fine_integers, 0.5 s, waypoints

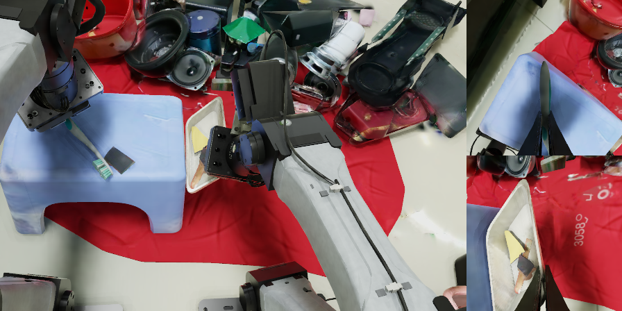R 222 -100 110, 42 16 -90, -9 -97 -22, 7. L 264 136 178, 28 10 -95, 56 -82 8, 10. Camera -117 -3 711, 50 -15 -85, -8 -99 13
22215,-10032,11040,-28758,2048,-6131,737,26420,13616,17832,-29517,-9287,-4717,978

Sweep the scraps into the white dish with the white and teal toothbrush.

22210,-10037,11048,-28758,2048,-6138,0,31008,6558,17622,-30922,-5170,-4868,0
